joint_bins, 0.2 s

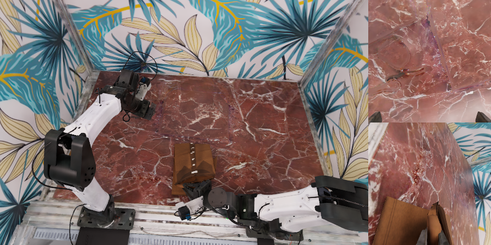R joints 83 74 17 31 22 -55, 104 21 99, 47 77 -43, 57 11 82, 11. L joints -10 94 76 -43 5 9, 401 217 152, 45 -17 -88, -35 -94 1, 93. Camera -126 31 884, 54 1 -84, 5 -100 2

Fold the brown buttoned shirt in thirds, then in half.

129 114 121 118 129 127 0 128 128 128 128 128 128 255
